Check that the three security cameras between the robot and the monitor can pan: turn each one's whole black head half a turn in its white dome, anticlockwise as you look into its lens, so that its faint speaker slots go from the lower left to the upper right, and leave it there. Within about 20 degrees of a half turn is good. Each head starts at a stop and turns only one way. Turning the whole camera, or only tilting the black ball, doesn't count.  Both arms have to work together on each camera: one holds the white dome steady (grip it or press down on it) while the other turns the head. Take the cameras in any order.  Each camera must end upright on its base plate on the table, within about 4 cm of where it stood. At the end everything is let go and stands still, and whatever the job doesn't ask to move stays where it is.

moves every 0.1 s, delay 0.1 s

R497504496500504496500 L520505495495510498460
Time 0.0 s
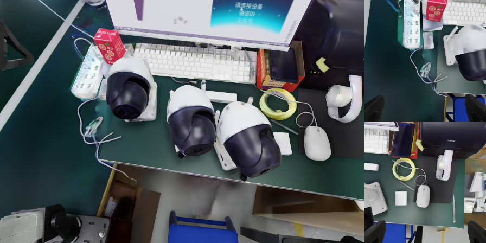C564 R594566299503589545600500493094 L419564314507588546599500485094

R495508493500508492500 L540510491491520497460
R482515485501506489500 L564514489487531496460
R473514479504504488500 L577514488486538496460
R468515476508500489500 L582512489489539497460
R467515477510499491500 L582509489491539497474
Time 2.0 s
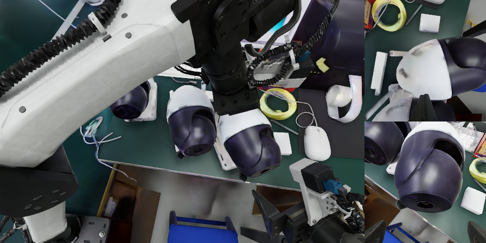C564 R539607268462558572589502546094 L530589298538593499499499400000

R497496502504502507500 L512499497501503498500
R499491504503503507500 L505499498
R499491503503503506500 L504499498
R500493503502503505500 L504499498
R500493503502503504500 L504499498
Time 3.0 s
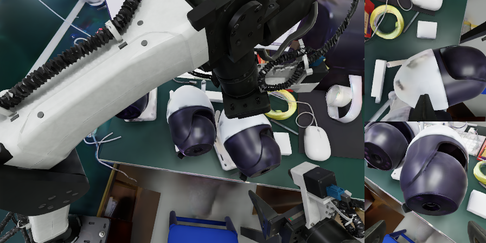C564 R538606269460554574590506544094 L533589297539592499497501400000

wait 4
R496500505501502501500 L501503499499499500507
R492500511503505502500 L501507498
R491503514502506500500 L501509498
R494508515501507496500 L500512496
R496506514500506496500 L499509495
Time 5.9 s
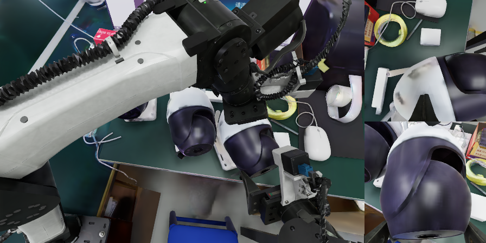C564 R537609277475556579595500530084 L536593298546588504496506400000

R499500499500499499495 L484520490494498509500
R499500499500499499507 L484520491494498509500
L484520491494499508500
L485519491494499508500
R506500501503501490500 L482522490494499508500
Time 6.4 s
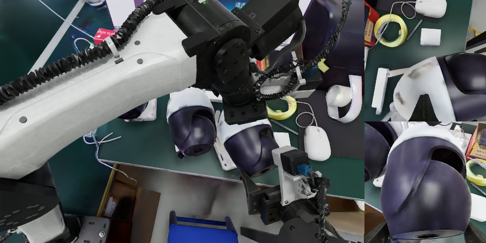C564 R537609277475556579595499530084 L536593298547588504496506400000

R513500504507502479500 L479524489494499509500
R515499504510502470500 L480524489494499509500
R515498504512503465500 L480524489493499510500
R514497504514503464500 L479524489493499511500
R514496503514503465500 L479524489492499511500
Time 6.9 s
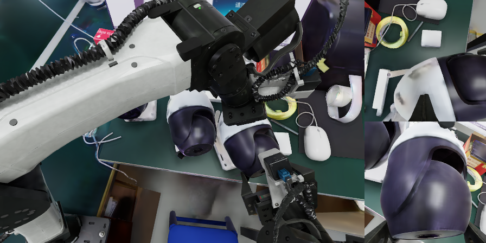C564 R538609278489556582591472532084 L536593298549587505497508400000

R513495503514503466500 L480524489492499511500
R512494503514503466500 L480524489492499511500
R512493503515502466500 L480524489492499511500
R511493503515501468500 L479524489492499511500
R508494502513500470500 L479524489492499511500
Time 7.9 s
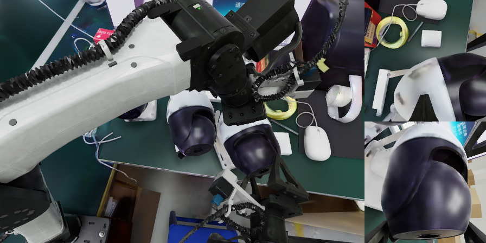C564 R540607278522528593537409519084 L536593298549587505497508400000

R501503500 L480524489492499511500
R501503500 L480524489492499511500
R501503501 L479524489492499511500
R501504501 L480524489492499511500
R500503500 L480524489492499511500
R500503500 L480524489492499511500
R502501500501500501514 L480524489492499511500
R505498499500500500511 L480524489492499511500
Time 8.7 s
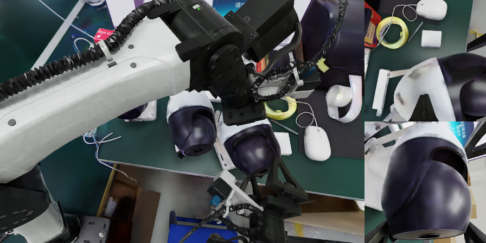C564 R539607278522528593537409519087 L536593298549587505497508400000

R507502489497497502507 L479524489492499511500
R510506480494493504500 L479524489492499511500
R509507475487495518500 L480524489492499511500
R512510476481499529500 L479524489493499511500
R512508482476504537500 L479524489493499511500
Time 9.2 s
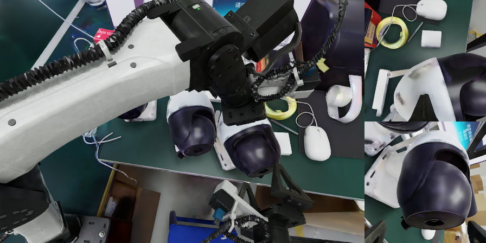C564 R537607273512538592546416529093 L536593298549587505497508400000

R510508485474505540500 L479524489493499511500
R507508488474504540500 L480524489492499512500
R505508490475504539500 L479524489492499512500
R501507492477502541500 L479524489492499512500
R495504492479501544500 L479524489492499512500
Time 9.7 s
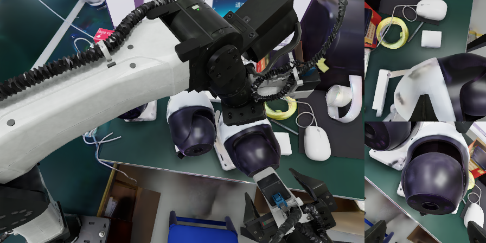C564 R538604268481564574586474544093 L536593298549587505497508400000

R493501496483502547500 L479524489492499512500
R489497499487503548500 L480524489492499512500
R489497506493505544500 L479524489492499512500
R489499510497505540500 L479524489492499512500
R495506513500507529500 L479524489492498512500
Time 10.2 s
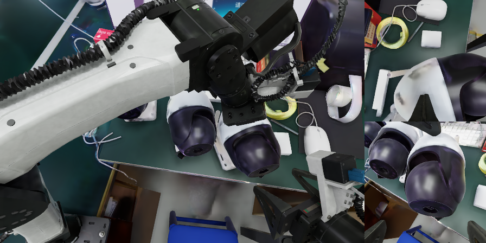C564 R538600270453553570588530536093 L536593298549587505497508400000

R500511514501508520500 L479524489492499512500
R498509509500505512500 L480524489492499512500
R496507504499503509500 L479524489492498512500
R494503501499501508500 L479524489492499512500
R494504500499500507500 L479524489492499512500
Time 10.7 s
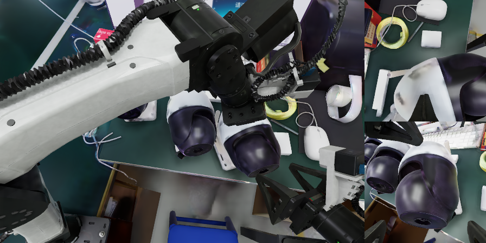C564 R540601274452547574587540531093 L536593298549587505497508400000

R495505501499501507500 L479524489492499512500
R495505501499501506500 L480524489492498512500
R495505500499500505500 L479524489492499512500
R497502500499500504500 L479524489492499512500
R498500500 L479524489492499512500
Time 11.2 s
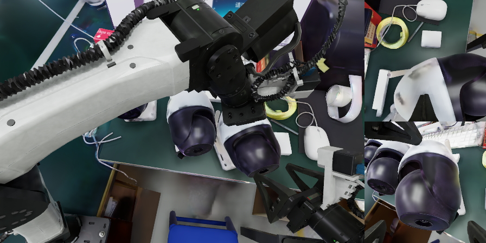C564 R539602274451545574585543530093 L536593298549587505497508400000

L479524489492499512500
L480524489492499512500
L479524489492499512500
R501502500 L479524489492499512500
R501502500 L479524489492499512500
R501502500 L479524489492499512500
L479524489492499512500
L480524489492499512500
L480524489492499512500
R495503501500497499500 L477527489492499512500
R489506501500494500500 L475530488492499512500
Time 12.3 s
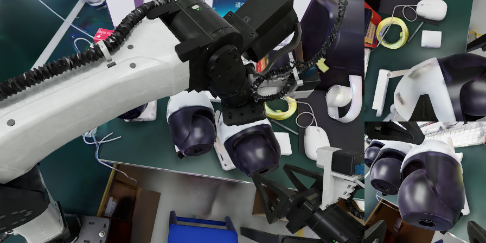C564 R538602274449545574584546530093 L536593298549587505497508400000

R489505501500495500500 L475531488492499512500
R490506502500496499500 L475530488492498512500
R493506504499499498500 L475530488492498513500
R495506504 L475530488492499514500
R496505505499501497500 L475530488491499514500
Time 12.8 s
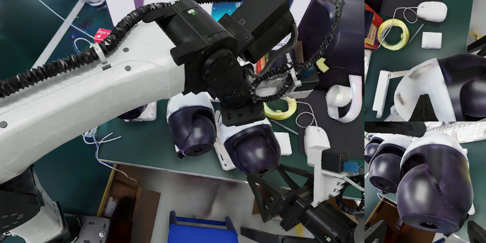C564 R536606275448546572583546531093 L536593298551586506497509400000

R497504506500501497500 L475530488491498514500
R497503508500502497500 L475530488491498514500
R498503508500502496500 L475530488491499514500
R499503507499502496500 L475530488491499514500
R500503506499502496500 L475530488492498514500
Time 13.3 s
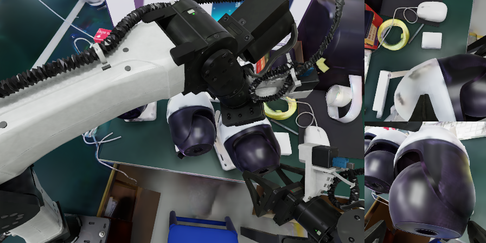C564 R535608276451550571585544528093 L536593298551586506497509400000

R501501504500501497500 L475530488491498514500
R501499502 L475530488491499514500
R500497502501500499495 L475530488491499514500
R500497501501500499495 L475530488491499514500
R500497501501500499494 L475530488491498514500
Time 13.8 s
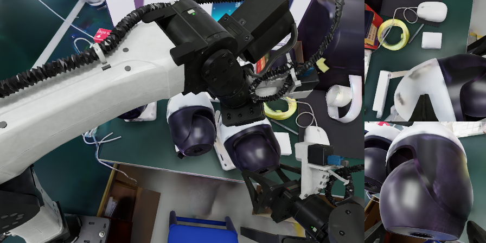C564 R535609277452551571586543527089 L536593298551586506497509400000

R500497501501500499494 L475530488491498514500
R500497501501500499494 L475530488491499514500
R501498501501500498494 L475531488491499514500
R501498501501500498494 L475530488491499514500
R501498501501500498495 L475530488491498514500
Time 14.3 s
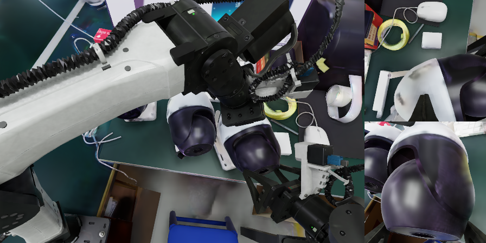C564 R535609277452551571586543527084 L536593298551586506497509400000

R501498501501500498495 L475530488491498514500
R501498501501500498507 L475530488491499514500
R501498501 L475530488491499514500
R501498501 L475530488491499514500
R508501503504503488500 L474532488491498514500
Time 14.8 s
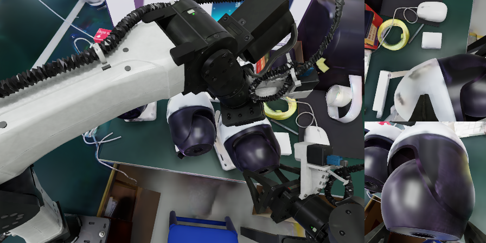C564 R535609277452551571586542528084 L536593298551586506497509400000

R516503505508505477500 L473533487491498514500
R518502506511506468500 L473533487491498514500
R519501506512506463500 L473533487491499515500
R518499506513506461500 L473533487491499515500
R518498506513505461500 L473533487491498515500
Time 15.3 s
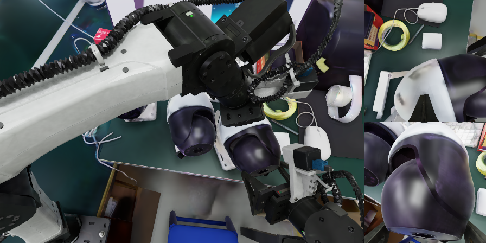C564 R536610277469557576594509532084 L536593298552585506497509400000

R517497505513504462500 L473533487491498515500
R516496505513504462500 L474533487491498515500
R515495504514504463500 L473533487491499515500
R515494504514504464500 L473533487491499515500
R514493503514503466500 L473533487491498515500
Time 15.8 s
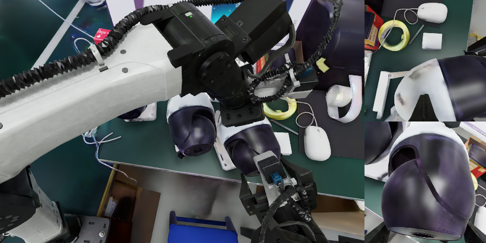C564 R538609278494554584586461532084 L536593298552585506497510401000

R513492503514503467500 L473533487491498515500
R512491503514502467500 L473533487491498516500
R511490502515502467500 L473533487491498516500
R510490502514502469500 L473533487491499516500
R508490502514501470500 L473533488491498516500
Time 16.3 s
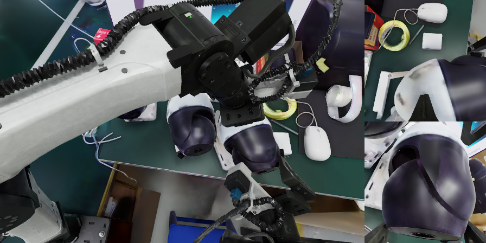C564 R540608278514539591557422525084 L536593298552585507497510401000

R507490502513500473500 L473533487491499516500
R506490502513500474500 L473533487491499516500
R504489502512499477500 L473533487491498516500
R503489501512499478500 L473533487491498516500
R502490501510499480500 L473533487491498516500
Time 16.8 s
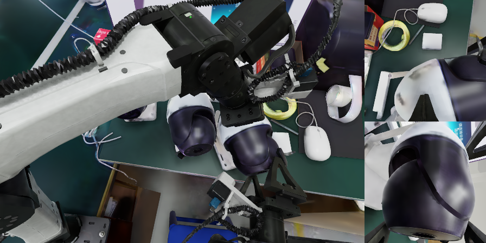C564 R540607278524521595524404515084 L536593298552585507497510401000

R500491501510498480500 L473533487491499516500
R500496501507499484500 L474533487491499516500
R500500501505499487500 L473533488491498516500
R500501501503500493500 L473533487491498516500
R500501501502500497500 L473533487491498516500
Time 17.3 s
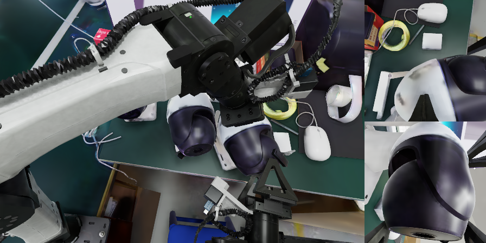C564 R540606278527508596501400507084 L536593298552585507497510401000

L473533487491499516500
L473533487491499516500
L473533487491498516500
L473533487491498516500
L473533488491498516500
L473533487491499516500
R501498499500500500514 L480527492495499508490
R502496498500500500511 L487522496500500500500
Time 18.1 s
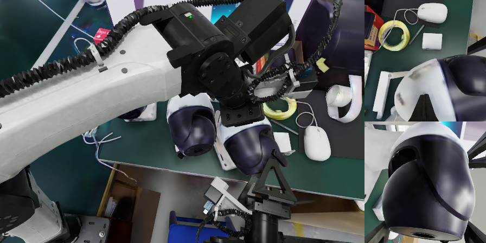C564 R540606278527507596502400507087 L536593298553585507497510401000

R503500491499497500507 L489508494498502504500
R505502483498494498500 L490495491494504510500
R485502473497484512500 L484484494493506513500
R467500467497476526500 L478475496494508511500
R454497471495480548500 L469478498496507509500
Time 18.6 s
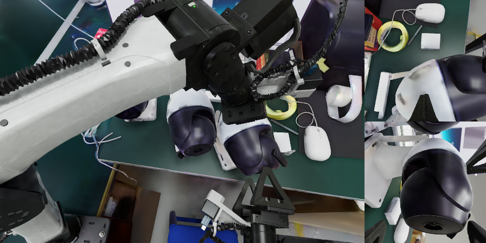C564 R532608271509512599516402511093 L536589297550587503491508401000

R451498477492487560500 L464483501497506507500
R453499488490496568500 L462494504497505508500
R452499493489501573500 L464496504497504507500
R456496500489504573500 L467493503498504505500
R460494506490507573500 L469491503498504504500
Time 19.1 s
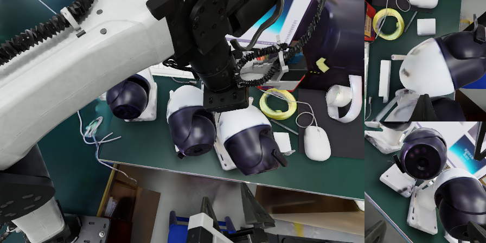C564 R512608265485522596581446525093 L525587299542591497486504401000

R470492513491509571500 L469490504499504502500
R478493518493510568500 L469489504499503501500
R485493520495509563500 L469488505500503500500
R487490520496509560500 L468487504
R491489519497507556500 L467485502
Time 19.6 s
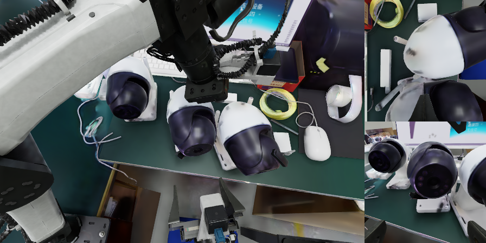C564 R502606271480518596596522516093 L517590304539592495483501401000

R494491519498506552500 L467482500501503498500
R500497517499504546500 L467482497500503498500
R503497515499503542500 L469483496500502498500
R506498511500501535500 L473487496
R507499509500499529500 L476489497499501498500
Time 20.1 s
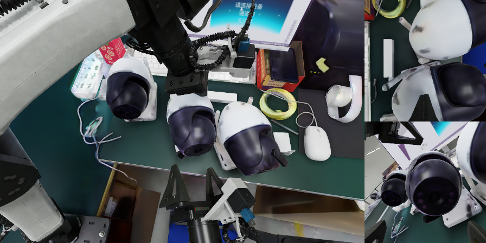C564 R501602278482508598571570508093 L509589307539592494482501402000

R509507507500499518500 L480490499499499499500
R510512506499499509500 L482490502499497499500
R507511503499498503500 L485489499
R505510501 L488489496
R503510500499497500500 L490489493
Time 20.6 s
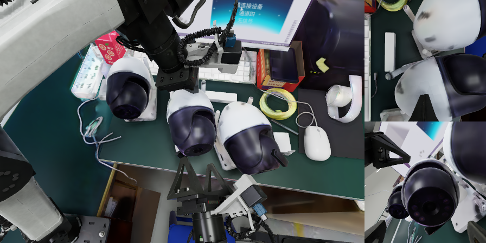C564 R504602280483504599559580507093 L505590310539592494484501401000

R503510500499497499500 L490489493
R503511500499497498500 L490489493
R503511500499497497500 L490489493
R501509500499497497500 L491489493
R500505501 L493489494
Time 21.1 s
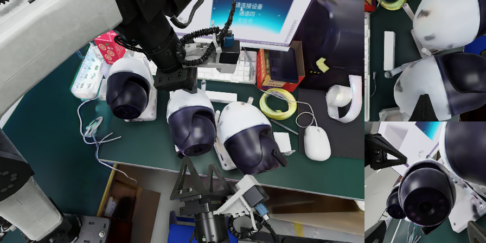C564 R505604280483505598560580507093 L504589309539592494484500401000

R499502501 L496493496
L498499498
L500502500
L500503501
L501502501
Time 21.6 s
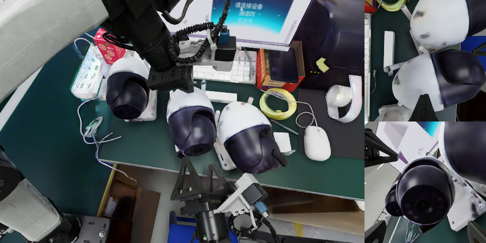C564 R505605280481505598560579508093 L503586307540591494484500401000

L501502502
L501502502
L501502502
L501502501
L501502501
L501502501
L501502501
L501502501
L501502501
L500502501
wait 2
R498502505500503499500 L499505501500500501507
R496503511500505498500 L499508501
R493502515500505499500 L498510501
R490499516500504501500 L499509503
R490497513500503502500 L501505505503500498500
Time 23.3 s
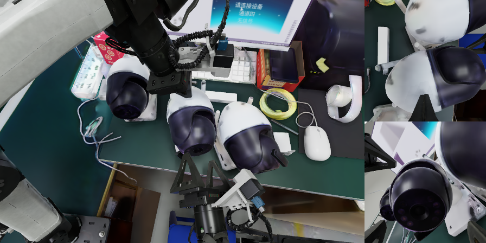C564 R505606284485506599562579505093 L502590306537592490484496401000

R491497512500503502500 L502502507504500497500
R492498510 L503499506505500496500
R492498509500502501500 L503499506505501497500
R493499507 L502502505505501497500
R493498505500502501500 L501504505504501498500
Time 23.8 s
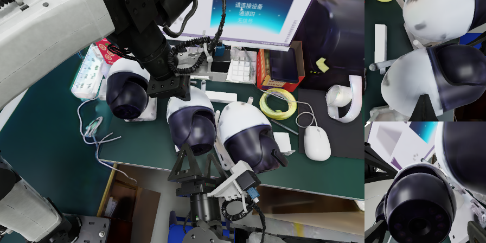C564 R505606288490506599561579502093 L501592306538592490484496401000

R493498503 L500507504504500498500
R493498502 L499510504503500499500
R494498501 L498511504
R494498501500500501495 L497514503
R494498501500500501495 L496517503
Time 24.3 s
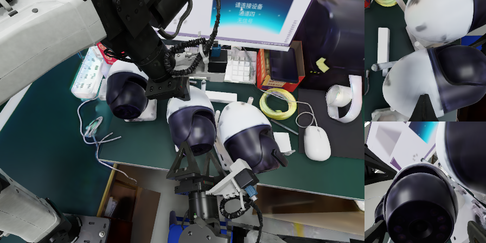C564 R504606289490506599561579501093 L501592306542591492484499401000

R495498501500500501494 L495519503501500503500
R497499500500500501494 L495519502500500504500
R497499500500500500494 L495519502500500505500
R499500500500500500494 L495519502500500506500
R500501500500500499494 L495519502500500506500
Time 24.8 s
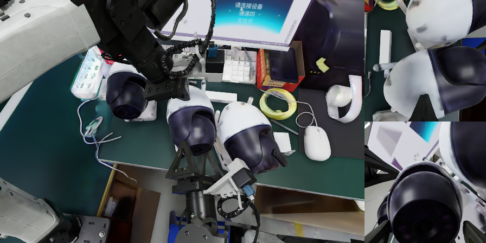C564 R503605289490506599559581501081 L501592306545589494484501401000

R500502500500500499494 L495519502499500506500
R501502500500500499494 L495519502499500506500
R501502500500500499495 L495519502499500506500
R501502500500500499495 L495519502499500506500
R501502500500500499507 L495519502499500506500
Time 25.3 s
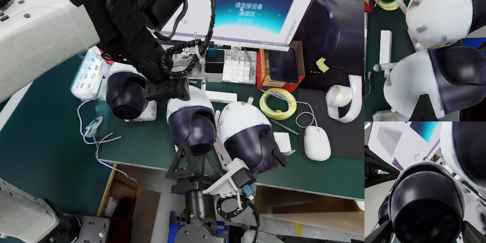C564 R503605289490505599559581501079 L501592306545589494484501401000

R501502500 L495519502499500506500
R501502500501500486500 L495520504499500506500
R501502499501499472500 L496521505499500506500
R501502499502498452500 L496521505499500506500
R502502500502498436500 L496520505499499506500
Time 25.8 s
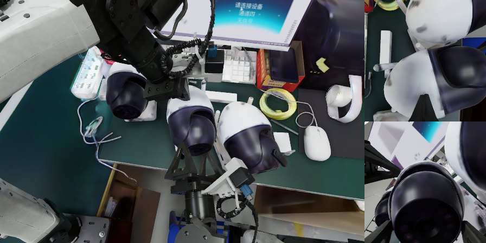C564 R503605289490506599568573502079 L501592307545589494483502401000

R502502500503498426500 L496520505499499506500
R503502500503498421500 L496520504499499507500
R504501500503498418500 L496520504499499507500
R504501500503498417500 L496520504499499506500
R504500500503498417500 L496520504499499506500
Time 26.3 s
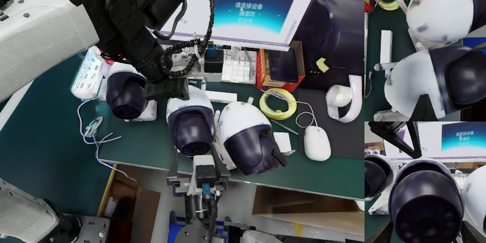C564 R502605289493508599599488508078 L501592307545589494483502401000

R504500501503498417500 L496520504499499506500
R504499501503497417507 L496520504499499506500
R504499501503497418500 L497520504499499507500
R503498500503497418500 L497520504499499507500
R503497500503496419507 L496520504499499506500
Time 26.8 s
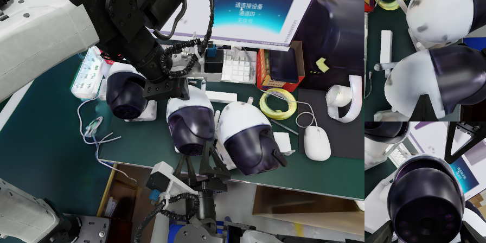C564 R503605289499507600545411507075 L501592307545589494483502401000

R502497500503496419500 L496520504499499506500
R501497500502495419500 L496520504499500507500
R500498501502495427500 L497521503499500507500
R500499501501496435500 L497520503499500507500
R500499501501496455500 L497520503499499506500
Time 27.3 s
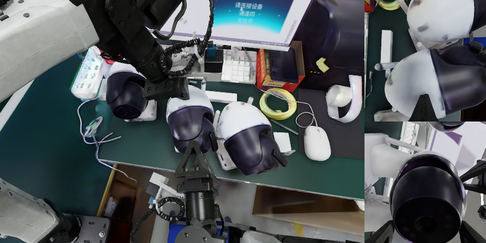C564 R503605288501503600467406503074 L501592307545589494484502401000

R501500502500497471500 L496520503498499506500
R501500502500498484500 L497520503498499506500
R502500502500498490500 L497520503498500506500
R502500502500498493500 L497520503498500506500
R502500502500498495507 L497520503499499506500
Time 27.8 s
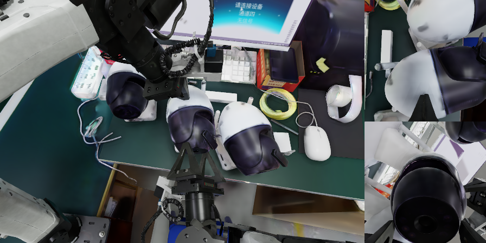C564 R503605288500502600441420502074 L501592307545589494484502401000

R502500502499498497500 L497520503499499506500
R502500502 L497520503498499506500
R502500502 L497520503498500506500
R500497500500499500521 L496516501499500503490
R499495497500500500521 L495513500500500500500
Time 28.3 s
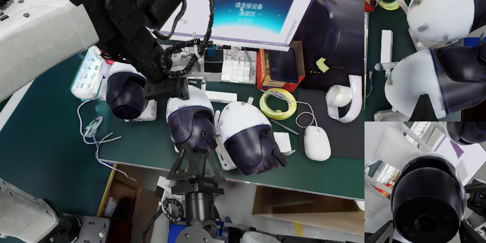C564 R503605288500502600439421502078 L501592307545589494483502401000

R501497489500499506512 L493501496499502503500
R503498480499497513500 L491489492497504507500
R496500477497496537500 L484483498498505509500
R489501476494495557500 L479477504501506507500
R480495485493499572500 L473479509503506506500
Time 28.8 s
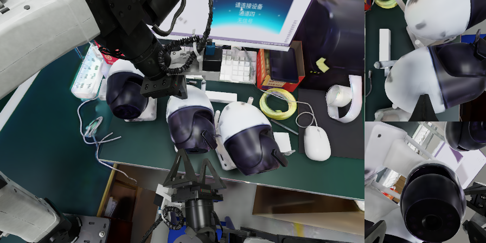C564 R501608284496505600447415502094 L499591307542590492480500402000

R470490493492502579500 L469483513503505505500
R457485502491503582500 L469488515503504505500
R451488506491503581500 L470491514503504504500
R450493510490503578500 L471491514504504503500
R451493513490503578500 L472489515505504502500
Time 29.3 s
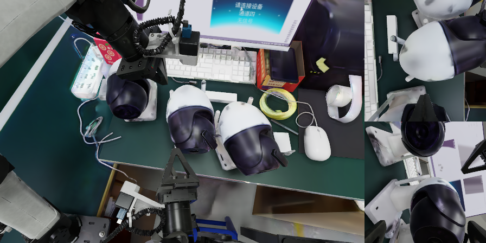C564 R484606284491510599540409513094 L487586314538592494477503403000

R456492517490503578500 L473489518506503501500
R460491519490504579500 L474489520508503500500
R466492521491505580500 L475489521509503499500
R469492522492506581500 L476489523511503499500
R475493523493506582500 L476488523512503499500
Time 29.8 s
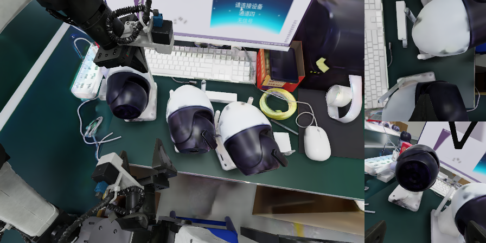C564 R468604292487512598596478516094 L476585322538593499476509403000

R479495523494506582500 L477488524513503498500
R482495522494505578500 L477490523514502498500
R483493521495504577500 L478492522514502498500
R485491518497503567500 L482494519511502498500
R487492515498502558500 L485491516510502498500
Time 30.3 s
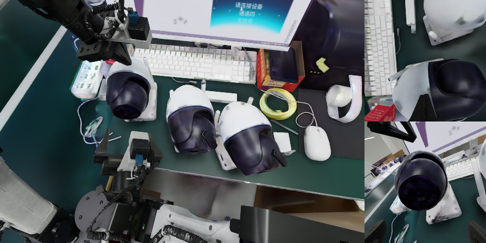C564 R463606301486510599581558505094 L465588329537593505476515404000

R491493511499502542500 L489490512507500498500
R495493508500502529500 L491493508504498499500
R496491505501501520500 L495493505503499499500
R497491503501500514500 L498493504503499499500
R497491501501500511500 L500493503503500499500
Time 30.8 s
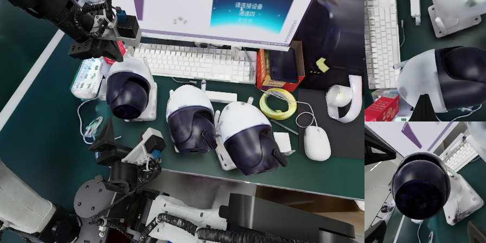C564 R461607304487508599561579502094 L461588331537593508477517404000

R496491501501500509500 L501493503503500499500
R496491501502500508500 L501493503503500499500
R497491501502500507500 L501493503503500499500
R498493500501500506500 L501493503503500499500
R499495500501500504500 L500493503503500499500
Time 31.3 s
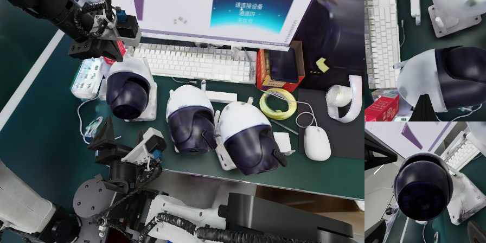C564 R461605304486507599556583502094 L461588331537593508477517404000

R499496500 L501493503503500499500
R499497500 L501494503503500499500
L501494503
L500496502
L500496501
